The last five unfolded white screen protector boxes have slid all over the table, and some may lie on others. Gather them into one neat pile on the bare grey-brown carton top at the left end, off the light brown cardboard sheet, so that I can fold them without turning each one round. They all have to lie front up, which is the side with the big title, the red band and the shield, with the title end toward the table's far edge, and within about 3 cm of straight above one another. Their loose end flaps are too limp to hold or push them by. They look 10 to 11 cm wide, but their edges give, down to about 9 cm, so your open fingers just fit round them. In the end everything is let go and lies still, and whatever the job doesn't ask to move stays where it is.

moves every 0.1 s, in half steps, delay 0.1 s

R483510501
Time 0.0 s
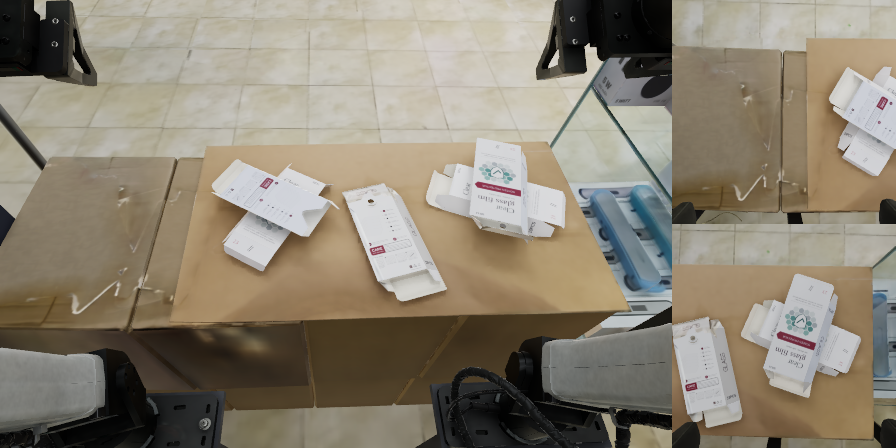C555 R567562345496586551600501506094 L426564339498588547600499505094

R467520504500498500500
R445534506497490498500
R437532508500486496500
R447520510505488496500
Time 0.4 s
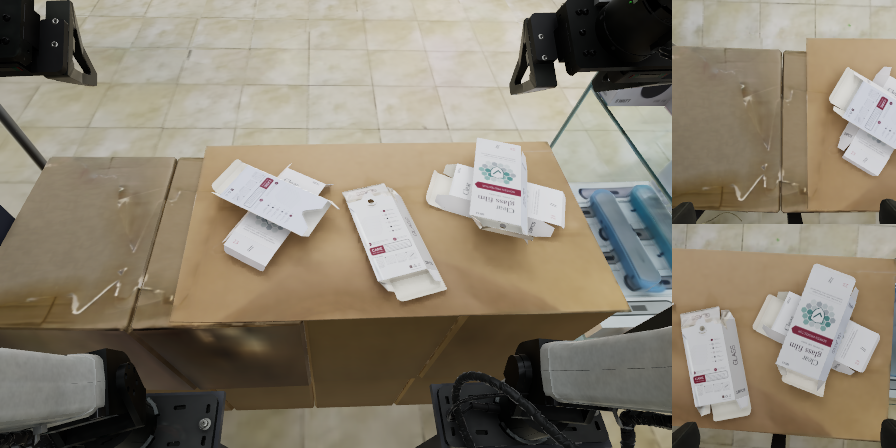C555 R560567345493589546599502512094 L426564339498588547600499505094

R447520510506488494500
R443520513504486493500
R432526512502480492500
R455518513503488495500
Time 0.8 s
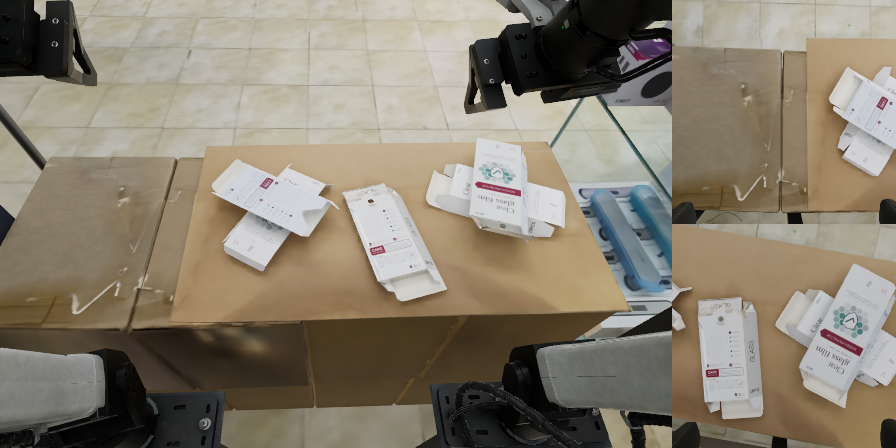C555 R549573346490590543597500524094 L426564339498588547600499505094

R455526517500488496500
R448534520499486495500
R431544521495480492500
R447536517497486493500
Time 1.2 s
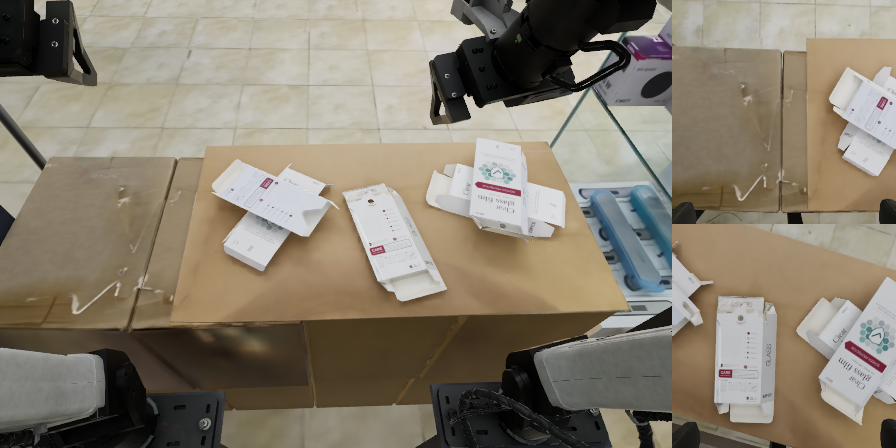C555 R539577346487591540594498534094 L426564339498588547600499505094

R449534518497486493500
R445536518497484493500
R430542519495478492500
R446534516497484493500
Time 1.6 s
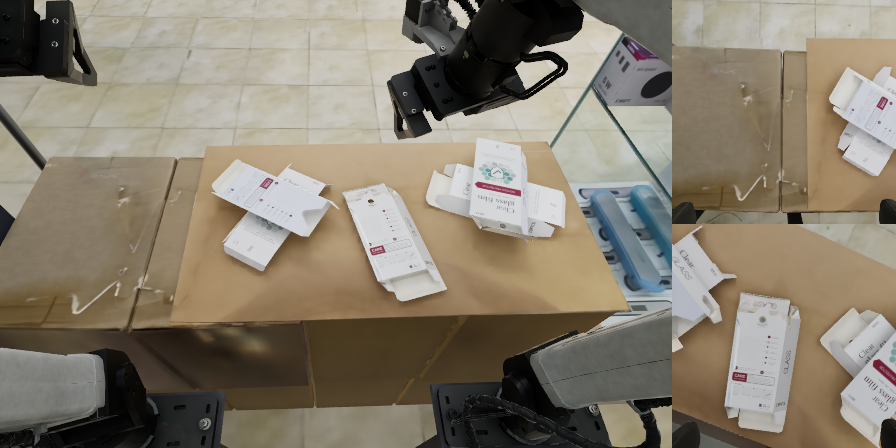C555 R529583348485592535589497545094 L426564339498588547600499505094

R447534517499484495500
R442532519499482495500
R428540519497476493500
R443532517499480495500
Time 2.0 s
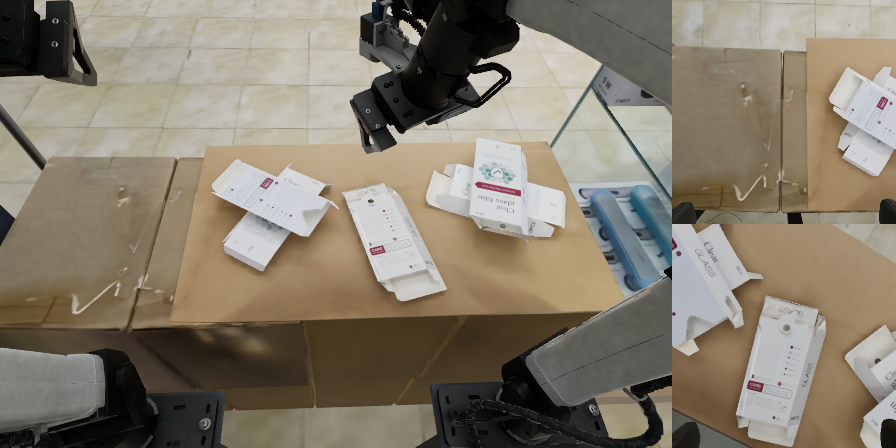C555 R520589349484594529584497554094 L426564339498588547600499505094

R443522521500480496500
R437518523504476498500
R420526524499472497500
R438524518499476497500
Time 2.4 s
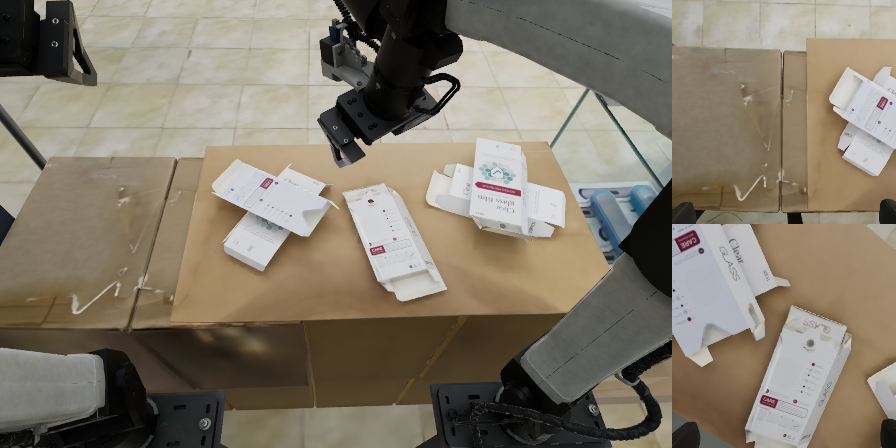C555 R510595350484596524578497562094 L426564339498588547600499505094

R439526517499476497500
R435526515499474497500
R418532516497470498500
R434528512498474499500
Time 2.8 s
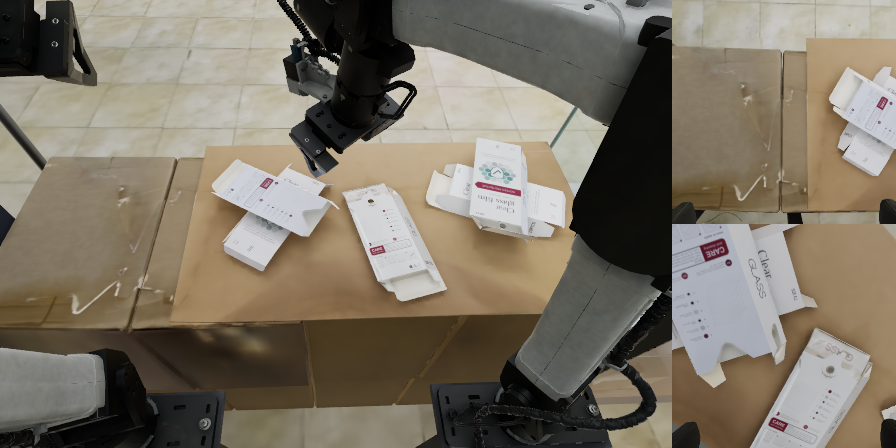C555 R501601352485597520571496571094 L426564339498588547600499505094

R438534509497474498500
R435534507494472499500
R428536508494472499500
R432546501491472499500
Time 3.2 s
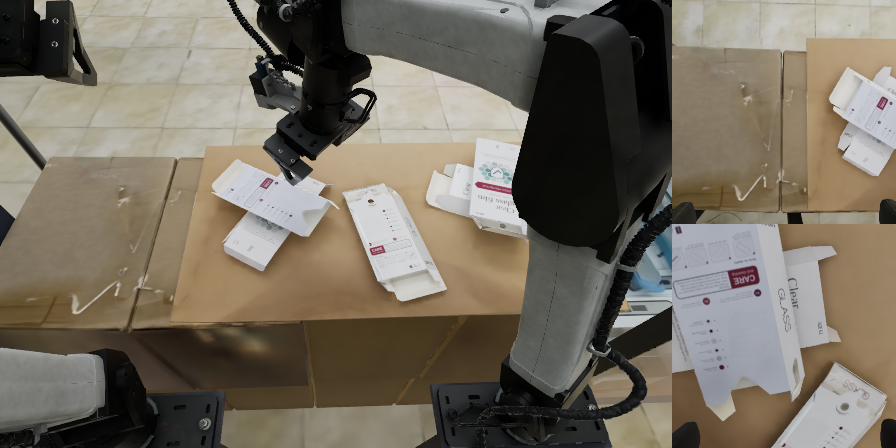C555 R491607354485597517562496578094 L426564339498588547600499505094

R445546495491476499500
R450538498493478500500
R461524500496484502500
R466522498497488505500
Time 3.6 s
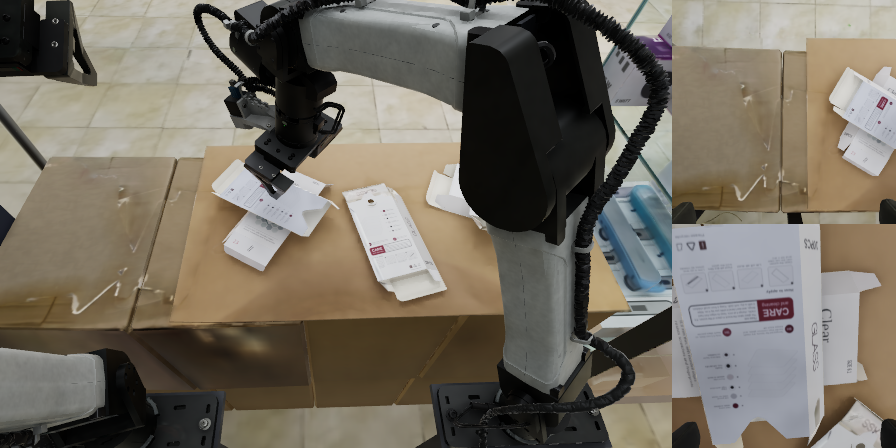C555 R484614354487598512554497584094 L426564339498588547600499505094

R473522495497490505500
R475526494495492504500
R477534491495492501500
R481534489493492500500
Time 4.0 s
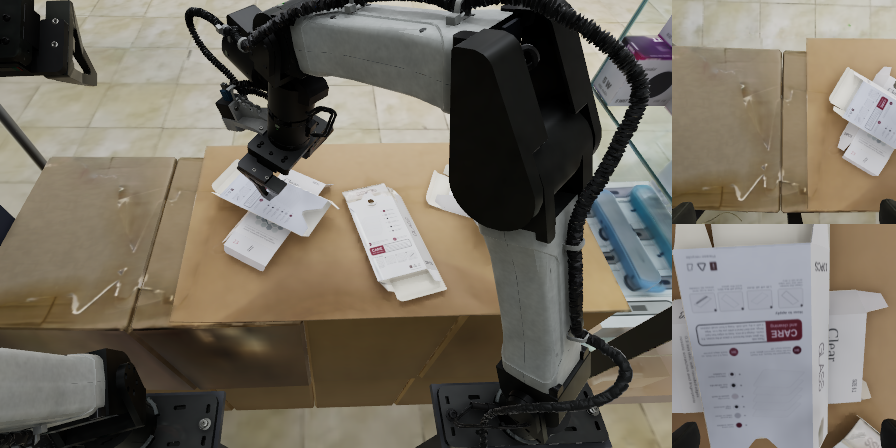C555 R482616355485598513552496585094 L426564339498588547600499505094

R485534486493494500500
R489536487493494500500
R491540483493494500500
R493536484493496500500
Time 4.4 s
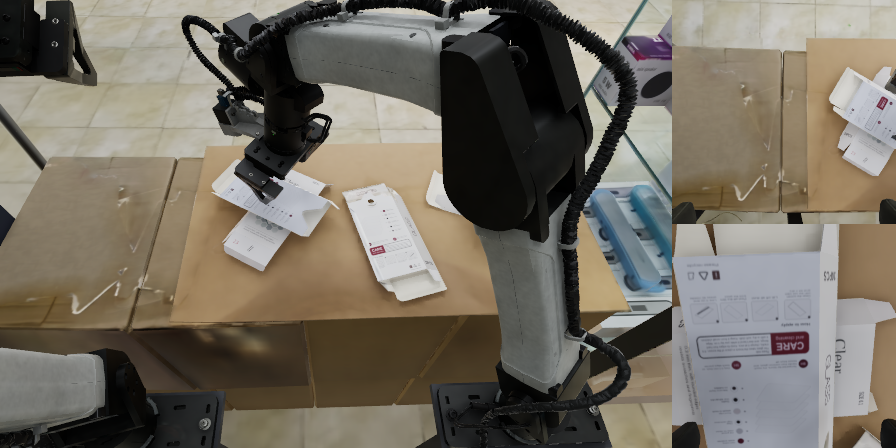C555 R480618355484598513551496586094 L426564339498588547600499505094

R492528486493496500500
R490520489493496500500
R491518488493496500500
R491518488493496500500
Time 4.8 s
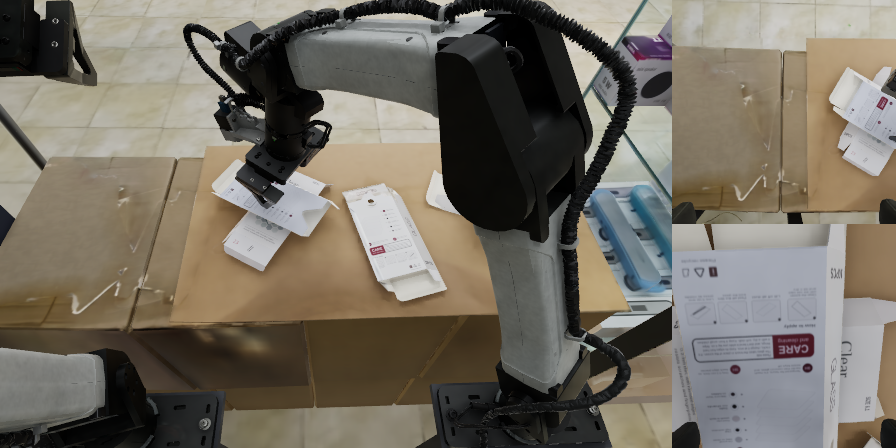C555 R480620354485598513551496586094 L426564339498588547600499505094

R491518488493496500500
R493516489493496500500
R495510492
R499502497
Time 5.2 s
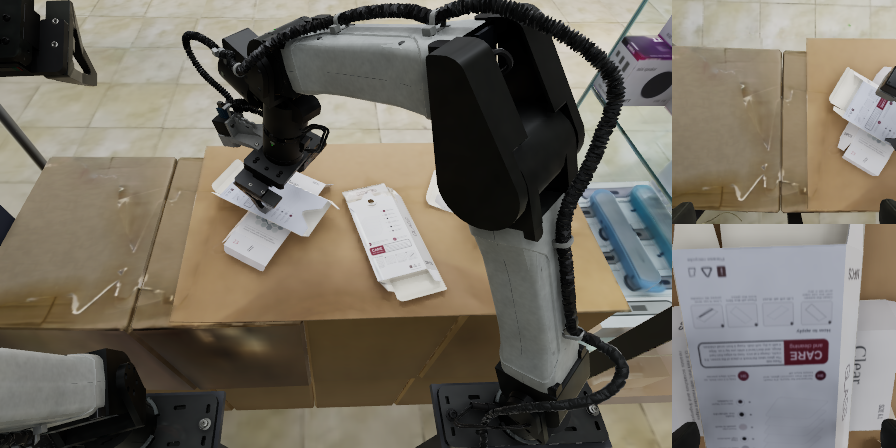C555 R479622353484598510550499587094 L426564339498588547600499505094

hold
hold
hold
hold
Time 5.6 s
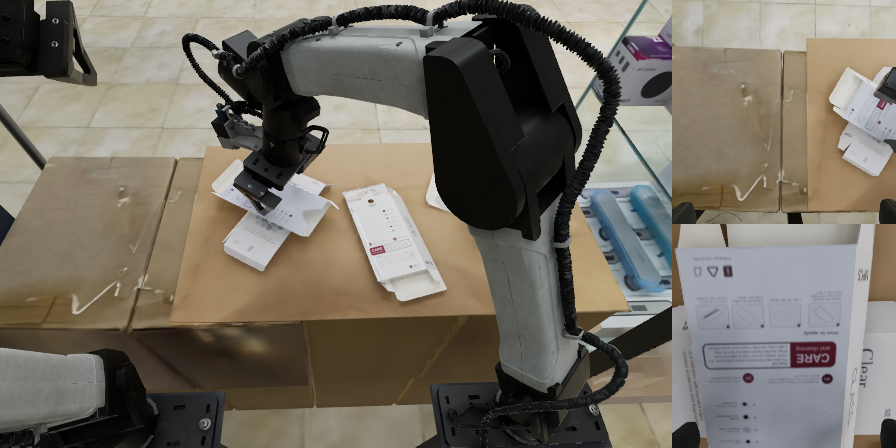C555 R479622353484598509549500587094 L426564339498588547600499505094

R503510499499500497500
R504518498496500495500
R505526499494500494500
R505526499494500494500
R503520499
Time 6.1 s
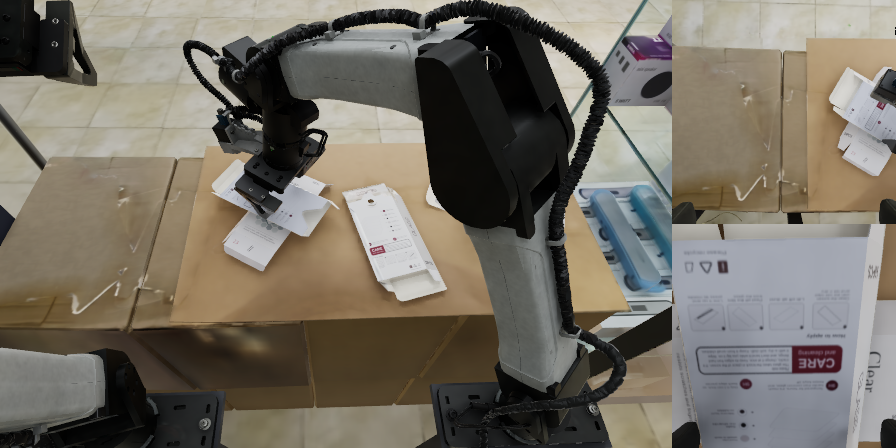C555 R479625352486599508549500587094 L426564339498588547600499505094

R500514500
R499510502
R500514500499502497500
R501520498
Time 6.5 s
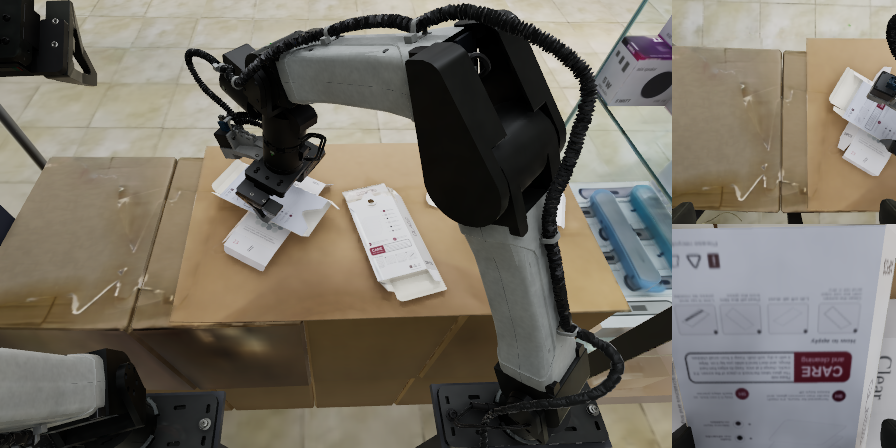C555 R479627352487599506549501587094 L426564339498588547600499505094

R501516498
R501512498
R503510499
R504510498
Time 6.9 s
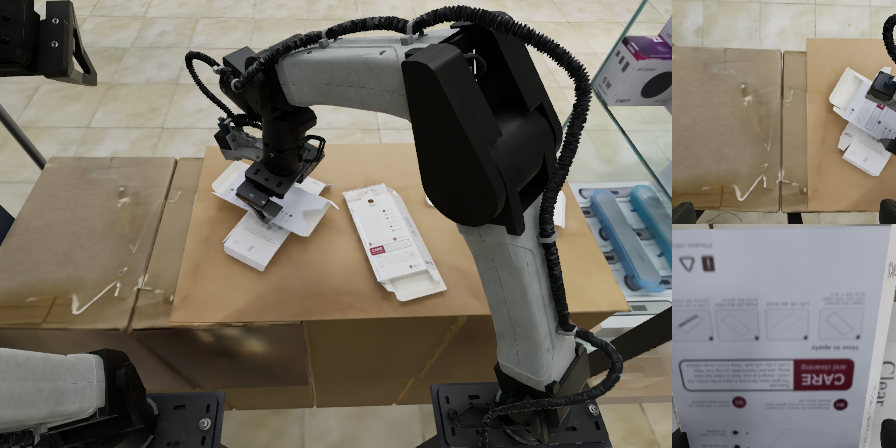C555 R479628352487599506549501587094 L426564339498588547600499505094

R504510498
R504510498
R503506499
R501504498
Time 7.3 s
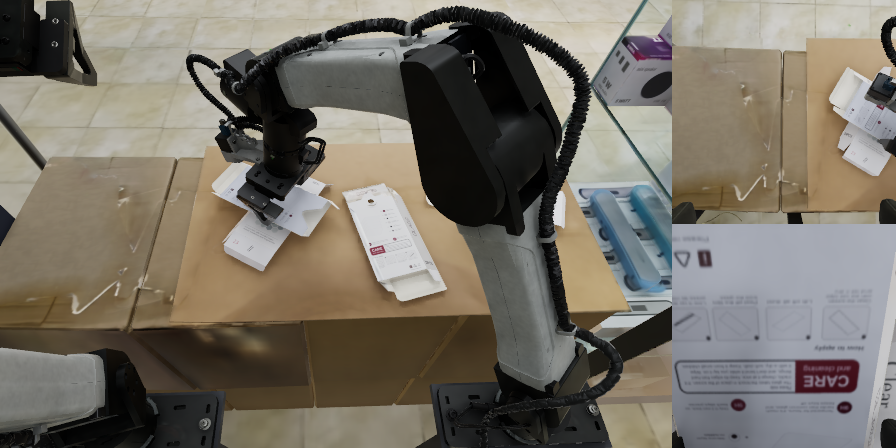C555 R480629352487599506549501587094 L426564339498588547600499505094

hold
hold
hold
R502500504
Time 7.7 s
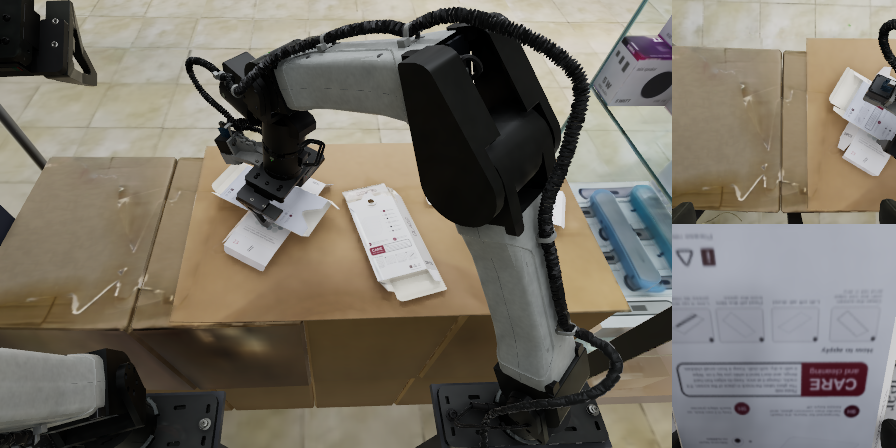C555 R479629352487599506549501587094 L426564339498588547600499505094

hold
R503500502500500500495
R502500501500500500495
R502500501500500500492
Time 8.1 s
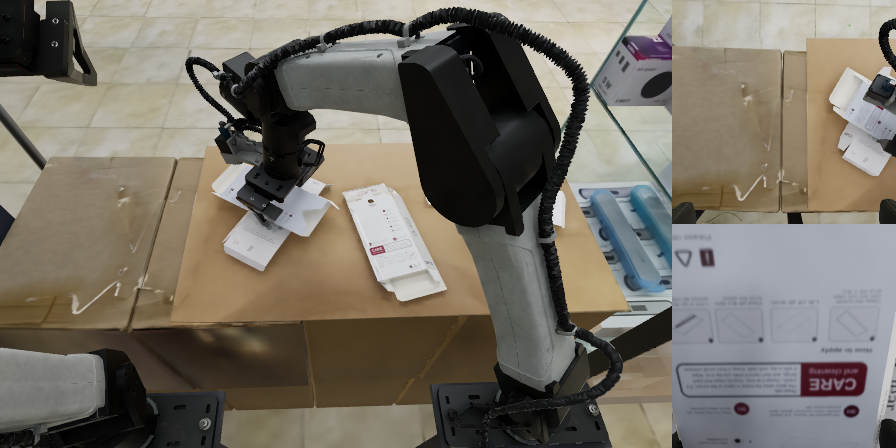C555 R479629352487599506549501587091 L426564339498588547600499505094

R502500501500500500492
R502500501500500500492
R502500501500500500492
R502500501500500500492
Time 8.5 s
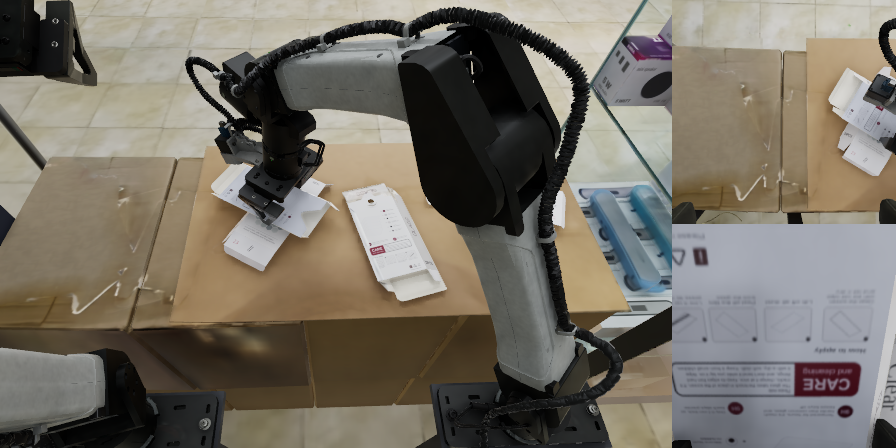C555 R479629352487599506549501587084 L426564339498588547600499505094

R500500500500500500492
R500500500500500500492
R500500500500500500495
R500500500500500500506
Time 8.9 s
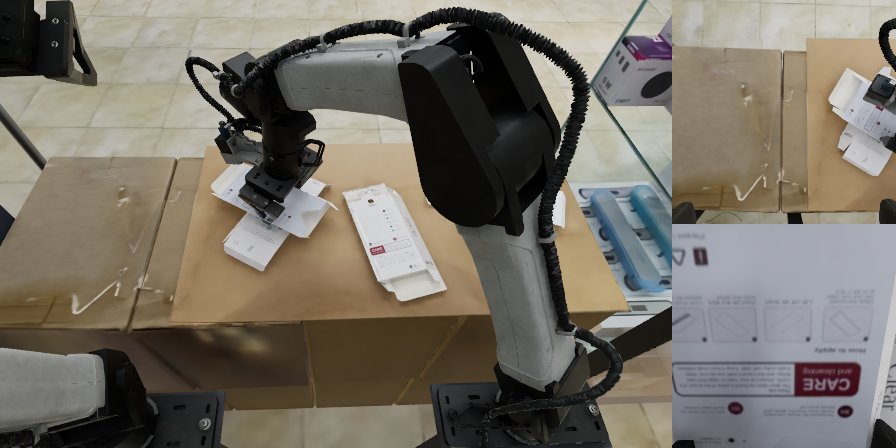C555 R479629352487599506549501587082 L426564339498588547600499505094

R500482500
R500464500
R502440501508496507500
R501418505516492512500
R504412505527486521500
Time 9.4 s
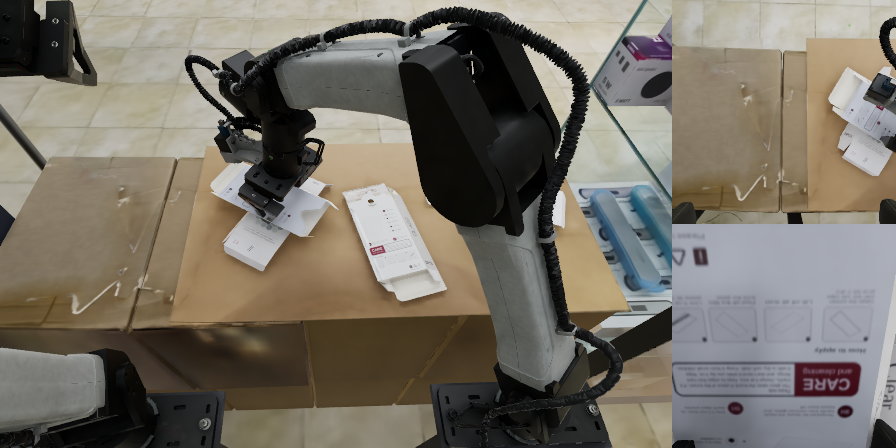C555 R479628352487599506549501587082 L426564339498588547600499505094

R506404506536482529500
R501406514545478537500
R492408528550478542500
R491414539553478544500
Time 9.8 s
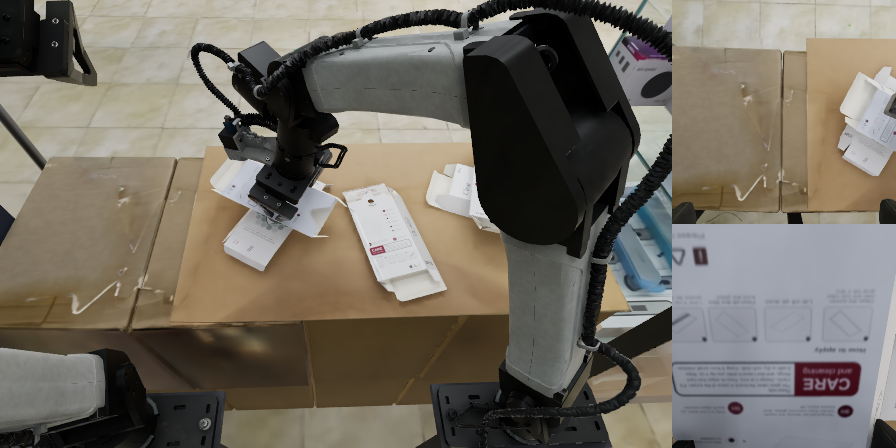C555 R483622349478596515543496590082 L426564339498588547600499505094

R489412542555478545500
R485408540554476546500
R482402538554474549500
R480398537556472550500 L516506508498498496500
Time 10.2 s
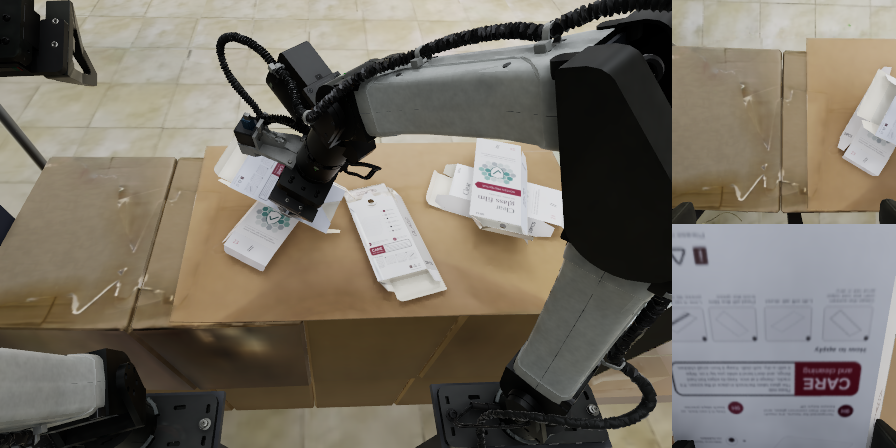C555 R487618350464589530537484592082 L426564339498588547600499505094

R481396535558472551500 L531512514495498492500
R480394533559470550500 L548520522489494479500
R480390533561470551500 L556526527484488469500
R483386532561470551500 L560528532477484460500
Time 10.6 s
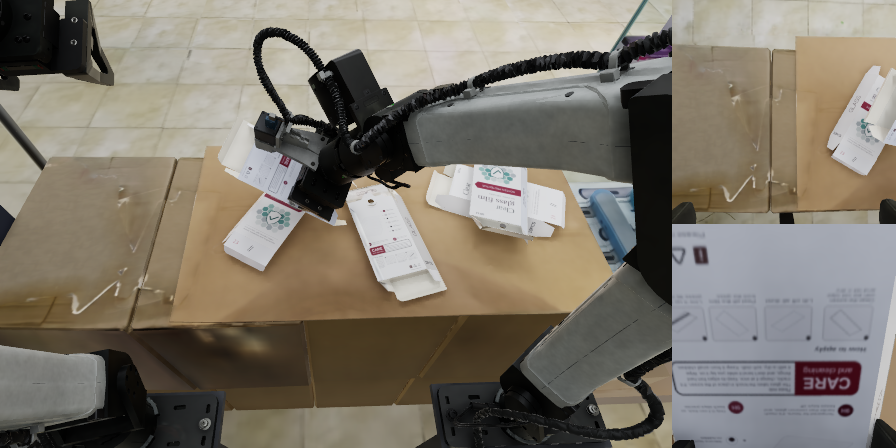C555 R489615352447575540532474591082 L431566341502590544600495506094

R484384530562470552500 L569520530477484453500
R488380528562470552500 L573512526476484451500
R488378523565468551500 L576512520475484448500
R489376522566468549500 L580514518474484447500
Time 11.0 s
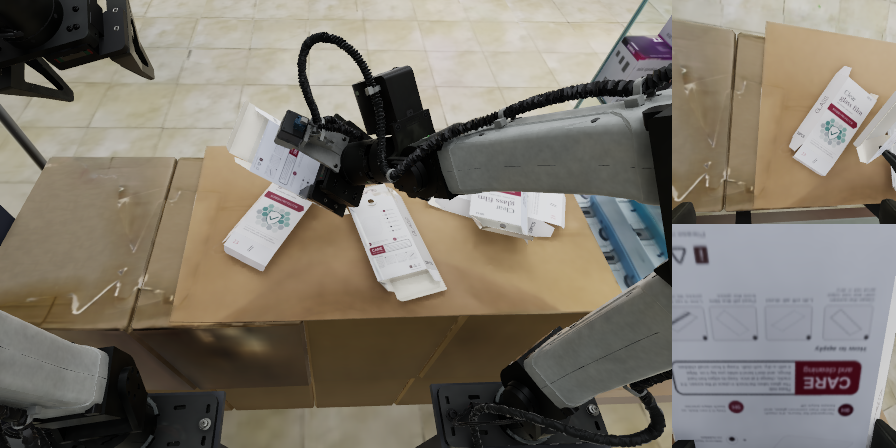C555 R491611355432557546529463588082 L439571348516592535596478514094

R491374518568468550500 L580514518474484447500
R495374516569468549500 L582512519472484446500
R500380512569468549500 L581510521472484446500
R502394508566468545500 L582508524472484446500
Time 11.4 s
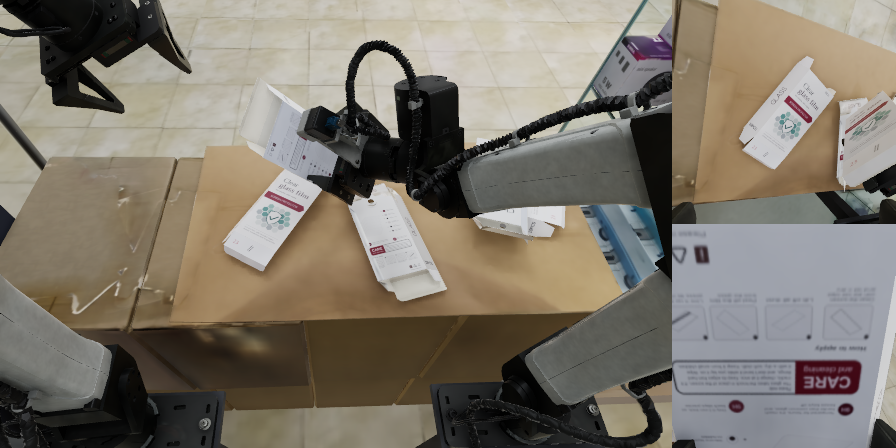C555 R494603359419533549530451582082 L448576352534590526588459526094

R503406502564468541500 L582506526475486445500
R505408499559472538500 L583504529475486445500
R508406495555474536500 L584504532478486444500
R511412493548478529500 L584508532475486445500
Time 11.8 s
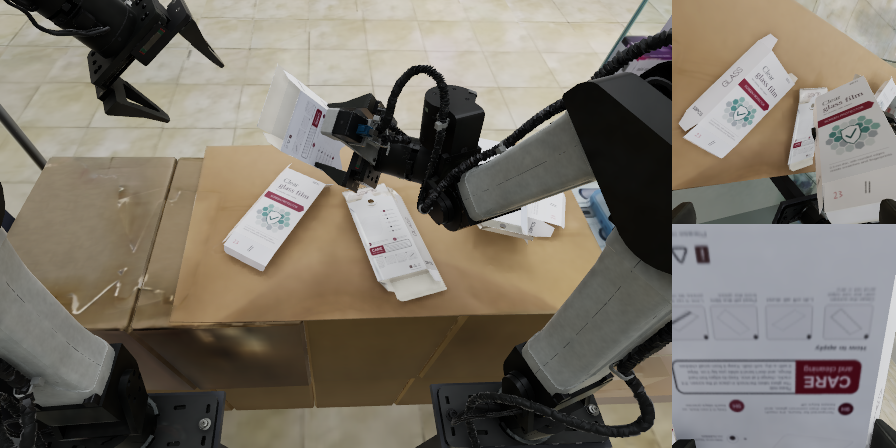C555 R496599362411509545532440574081 L458579356552583518574445539094

R516420493542482523500 L584512527475486445500
R511432490532486517500 L584516523471486443500
R504444489523488512500 L585514521471486443500
R499454490518490509500 L584508520473486444500
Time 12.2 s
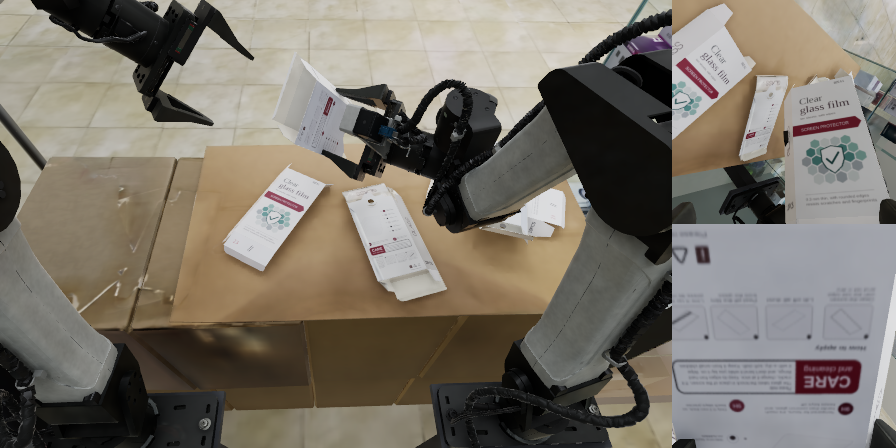C555 R498593362409495541534434568082 L469582360569571514557435551094

R500462493515492507500 L577504516475488448500
R500466496513494506500 L561500511481492458500
R501470498511496504500 L552492506486494468500
R502474501510498503500 L546488502491498476500
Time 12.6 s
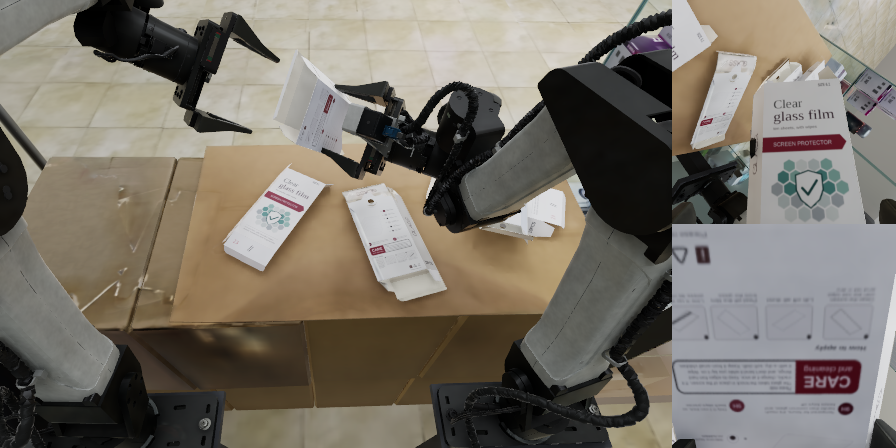C555 R498591361408492538533433566082 L478585362580558513540432561094

R501478503508498502500 L543488495494498480500
R501482503506500501500 L537486492495500481500
R499486502 L531484488496500484500
R500492500 L529474487499502486500
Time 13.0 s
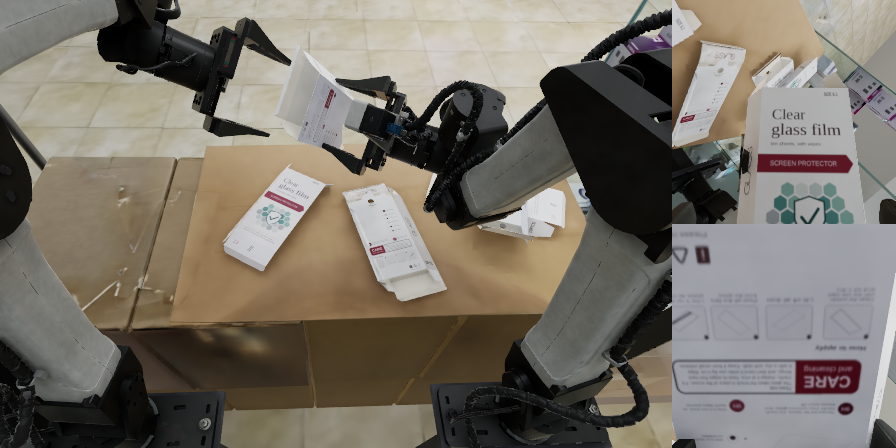C555 R498589361408490537533431565082 L483587362583554512534433566094

R500494500 L529472483503502488500
R500494500 L530470478504504489500
R500494500 L524470479503504490500
R500494500 L518472485503504490500
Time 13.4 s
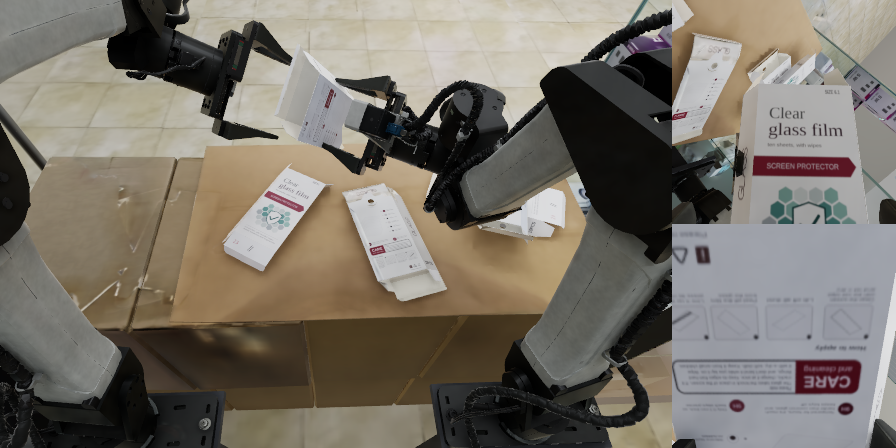C555 R498589361408490537533431565082 L486587362584553512533433566094

R500494500 L513474487502504492500
R500496500 L513476487502504492500
L511476486502504492500
L511476486502504492500
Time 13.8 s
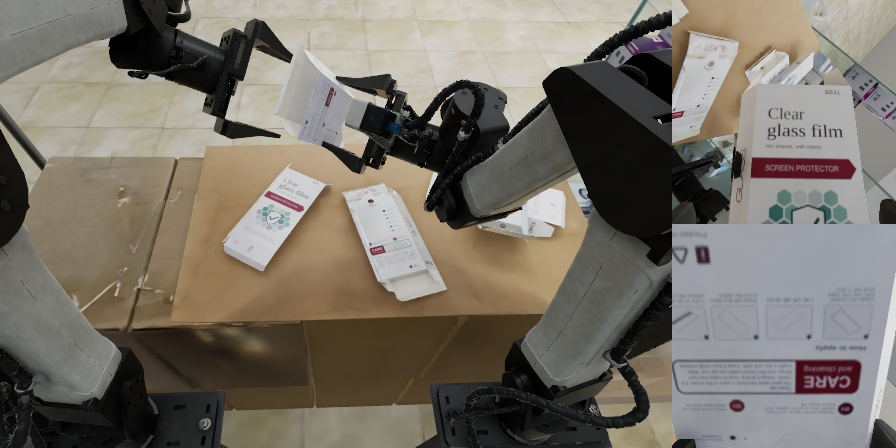C555 R498588361408490537533431564082 L486586362584552513532432566094

L511478486502504492500
L509484489501502494500
L504494493
hold
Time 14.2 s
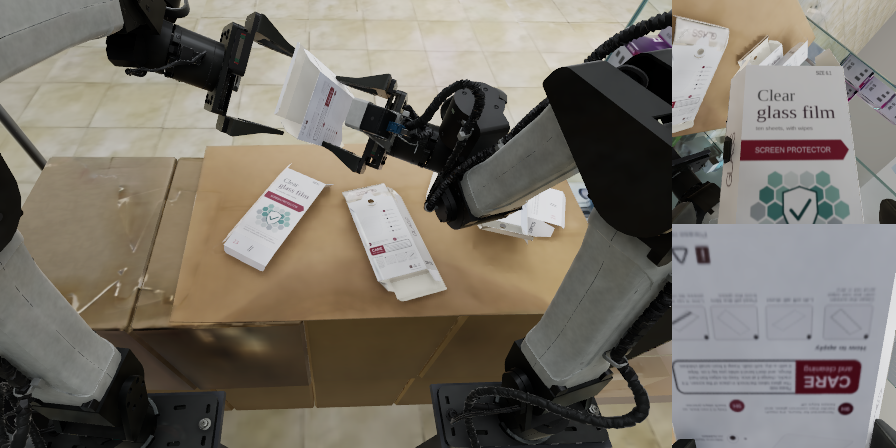C555 R498588361408490537533431564082 L488583360586550512531430565094

hold
hold
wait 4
L505502499500502500500
L510502495498504499500
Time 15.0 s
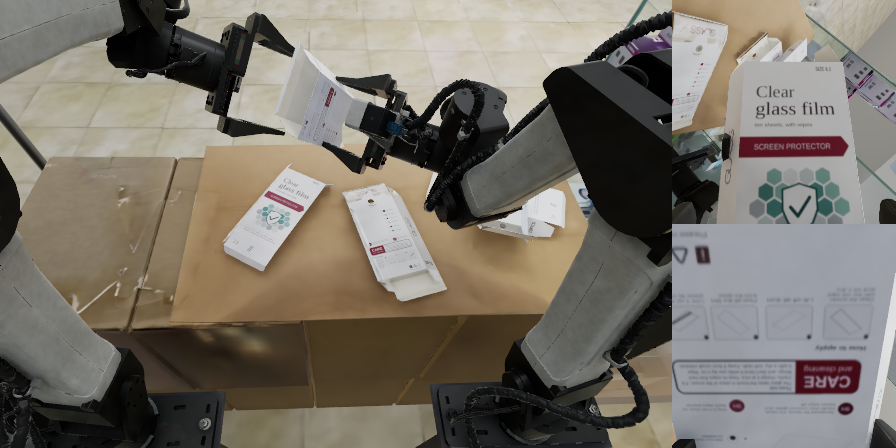C555 R498588361408490537533431564082 L488583360586549512531430565094

L512502496
L516502493498506499500
L517502491498506496500
L516502493498506496500
L514504492498506496500
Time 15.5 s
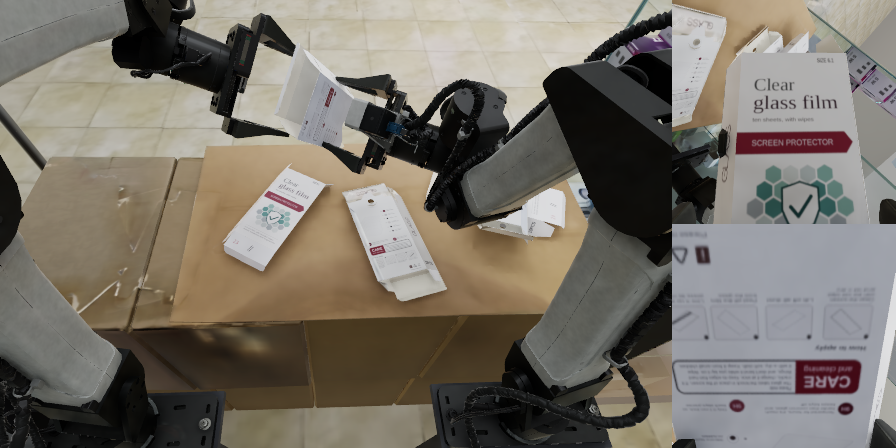C555 R498588361408490537533431564082 L490583358587548510531430564094

L509504496
L508506498
L504506500
L504506500
